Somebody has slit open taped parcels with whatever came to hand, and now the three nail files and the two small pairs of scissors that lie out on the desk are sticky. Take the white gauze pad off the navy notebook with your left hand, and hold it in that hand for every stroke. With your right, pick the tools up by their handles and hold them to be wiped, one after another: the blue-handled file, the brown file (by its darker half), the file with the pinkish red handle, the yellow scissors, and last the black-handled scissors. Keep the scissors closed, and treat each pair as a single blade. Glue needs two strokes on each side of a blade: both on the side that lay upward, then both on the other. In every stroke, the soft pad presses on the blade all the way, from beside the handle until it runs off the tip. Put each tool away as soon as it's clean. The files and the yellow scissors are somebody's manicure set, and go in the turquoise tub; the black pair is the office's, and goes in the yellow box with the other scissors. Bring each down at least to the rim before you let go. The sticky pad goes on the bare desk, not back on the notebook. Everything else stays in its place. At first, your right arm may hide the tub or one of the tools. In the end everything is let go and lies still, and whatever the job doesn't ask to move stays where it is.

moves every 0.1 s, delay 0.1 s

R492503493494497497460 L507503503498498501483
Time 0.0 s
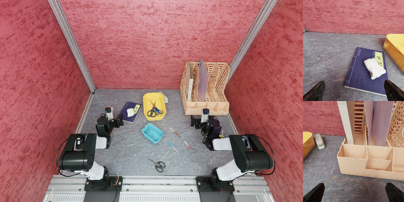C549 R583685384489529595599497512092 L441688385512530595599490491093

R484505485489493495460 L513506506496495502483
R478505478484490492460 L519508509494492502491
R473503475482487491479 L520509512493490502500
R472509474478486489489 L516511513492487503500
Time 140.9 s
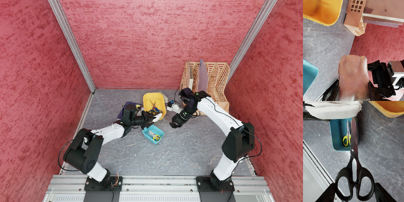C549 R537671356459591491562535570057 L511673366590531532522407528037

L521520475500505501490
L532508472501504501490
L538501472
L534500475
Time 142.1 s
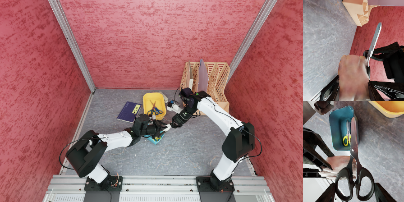C549 R536671357459591491562535570057 L527674351590532528525407527037

R501501498 L485489519
R501501498 L486489516502503499490
R501501498 L487490515503503499490
L486490516503504499490
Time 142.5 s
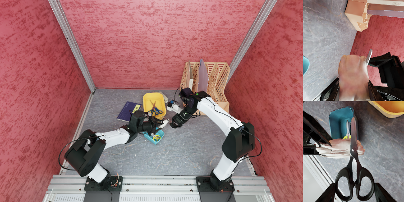C549 R537671357459591491562535570057 L521674357589533531524408530037

L487490515503504499490
L488490515503504499490
L491491513503504499490
L493493511503504499490
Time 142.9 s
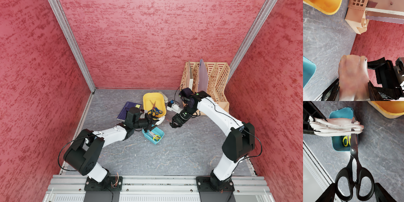C549 R536671357459591492562535570057 L516674362589533531523408530037

L497493509503504499490
L498494509503504499490
L498494510503504500490
L497495510503503500490
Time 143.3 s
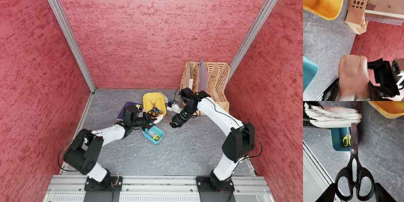C549 R536671357459591492562535570057 L513673364590532530523407530037

L497495510503503500490
L497500508501504500490
R498500503 L498502505500504500490
R498500503 L500504504499504501490
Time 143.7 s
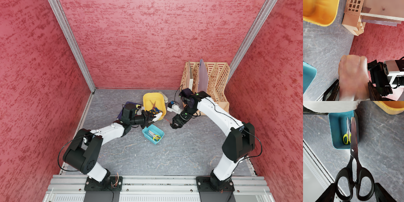C549 R537672355460591490563535569057 L511671366590530532522406527037

R498499503 L502505502499503501490
R498499503 L502505501499503501490
R498500503 L502505502499503501490
R498500503 L502505502499503501490
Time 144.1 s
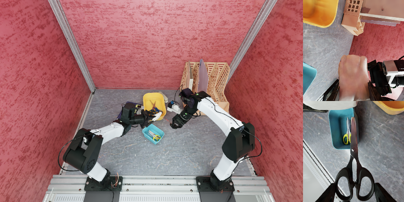C549 R537672356460591490563535570057 L511671367590530531522406526037

R499499502 L502504501
L501503500
hold
hold
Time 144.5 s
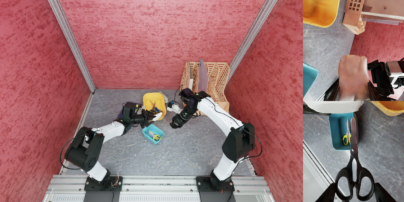C549 R537671356460591491563535570057 L511672367591531529524406526037

hold
hold
hold
R503500512503504499490 L494497495505501504490
R506501524506507498490 L488494489511503508490
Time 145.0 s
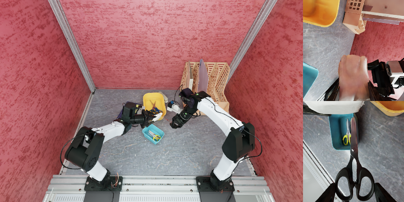C549 R537672356460591491563535570057 L511672367591531528524407526037

R503503536508510498490 L482491483517505511490
R499506544510512497490 L478486480523506513490
R491511546509513496490 L475493480524506515490
R484514545509513496490 L472506482523506517490
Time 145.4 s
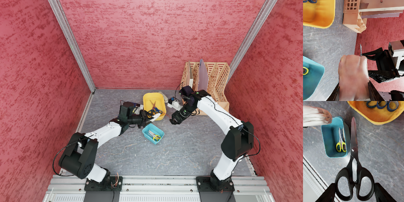C549 R537672364461592501568528567057 L507668363589534529533406509037

R480514544509513496490 L467521486522506519490
R476513542510513497490 L464529489521506519490
R476512542510513497490 L463530492522506519490
R476512543510514497490 L464528492523507518490
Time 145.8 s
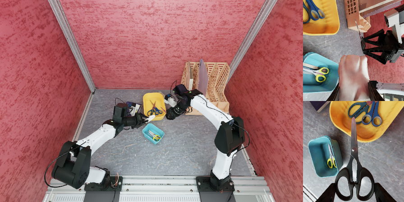C549 R531676376466593512576521561057 L497671361585541533547413487037

R477512544510514497490 L465525492525508518490
R477512544511514497490 L466523492525509518490
R477512543511514497490 L466523492525509518490
R477512544511514497490 L467523492525509517490
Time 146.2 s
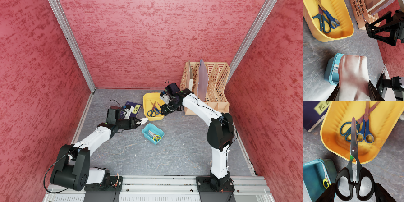C549 R524680386471593523583513554057 L485679362580548538560427467037

R477512544511514497490 L467523492525510517490
R478512543511514497490 L468523492525510517490
R480515541510514497490 L470522492525511517490
R481517540510513497490 L472523492525511516490
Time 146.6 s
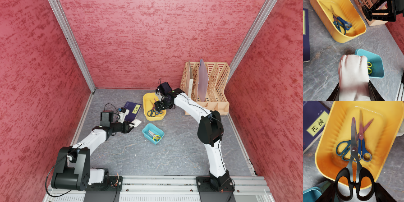C549 R516683398476591534589507545057 L473686362573552544568447449037

R484524534509512497490 L476525493525511516490
R488530529507510497490 L478528495524511515490
R494536520505508498490 L484532496522510513490
R496536516505506499490 L487533497520509512490
